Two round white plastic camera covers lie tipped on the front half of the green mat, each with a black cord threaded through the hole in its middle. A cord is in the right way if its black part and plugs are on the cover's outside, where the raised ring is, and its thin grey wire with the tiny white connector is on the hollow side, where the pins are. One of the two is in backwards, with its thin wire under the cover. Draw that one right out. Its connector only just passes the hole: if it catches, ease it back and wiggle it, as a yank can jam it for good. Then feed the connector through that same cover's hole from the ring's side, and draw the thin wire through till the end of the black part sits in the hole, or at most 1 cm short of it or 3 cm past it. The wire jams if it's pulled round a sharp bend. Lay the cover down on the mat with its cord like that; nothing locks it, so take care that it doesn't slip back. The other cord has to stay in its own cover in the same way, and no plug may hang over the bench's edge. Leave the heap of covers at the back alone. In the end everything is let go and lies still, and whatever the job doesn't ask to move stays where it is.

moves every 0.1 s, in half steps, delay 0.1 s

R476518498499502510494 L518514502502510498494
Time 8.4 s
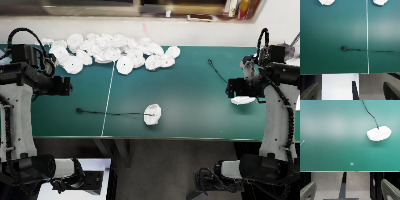C556 R589643360502589546600498498094 L412643362502587548600498498094

R451536495498502518494 L539528504506520495494
R431550493499504526500 L553536507507528493500
R441526496504504524500 L549514507514526495500
R440518500511508527493 L551504511519530494493
R436520503511508529493 L558508512519534492493
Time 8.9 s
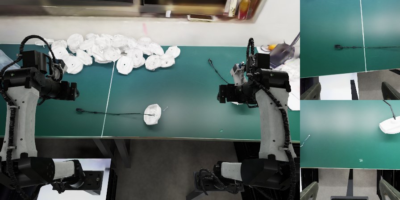C556 R581653358494591542600508497086 L418651362509588546599496489085

R422536500507508533500 L567520511519538490500
R438520502507506527500 L553510511515532492500
R438518506509508529493 L554508513517532492492
R434522507509508531493 L560506514521534492492
R420534500508508535500 L569518511519540490500
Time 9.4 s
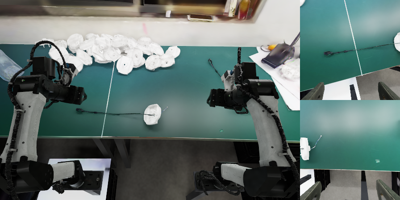C556 R568663356481589541597523494077 L428659363522586547595492470075

R438518502507506529500 L555508508517532492500
R436516507507508531493 L556504512519532492493
R433518509507508533493 L560508512521534490493
R418532502506506538500 L571518509519540488500
R436518503507506531500 L555508506517532490500
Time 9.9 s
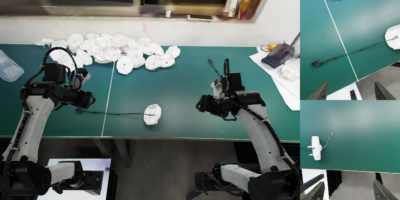C556 R556673355469586540592538490070 L437666364533583545588489455069

R436514507507508531494 L557504510519532490493
R431512511510508535494 L562508512521534490493
R418526506508506537500 L571518509519540488500
R438514506507506531500 L555508506517532490500
R437510511507506533493 L555508510517534488493
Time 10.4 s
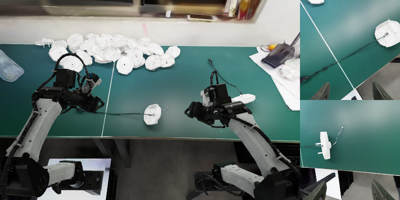C556 R546682353459582540586549487065 L445671365542580543580489442062

R429508513510508535493 L562514512517536488493
R416522507508506539500 L571528511515540486500
R434510507507506533500 L559522508511532489500
R435504513510508535493 L557518508513534489493
R427504518510508537493 L561518510515536488493
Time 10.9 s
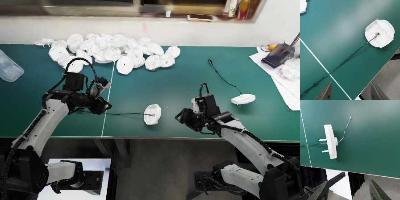C556 R534690353448574543576563483054 L454677367553575539569489428051

R414520509508506539500 L571528507515540486500
R435512511505506532500 L559522504511534489500
R435510517507508533493 L559520504513534489493
R430506521510508537493 L561516508515536486493
R419520514508508539500 L571528505515540486500
